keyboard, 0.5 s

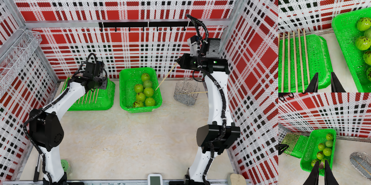R 194 504 620, -45 49 75, 88 38 29, 8. L -223 689 656, 12 70 71, 98 3 -19, 20. Camera 903, -1 77 64, 100 1 0

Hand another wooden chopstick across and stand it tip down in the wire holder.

R> d88 r4 w9 i8 e5 l9 x8 L> a34 f47 w36 k6 q6 l1 x1
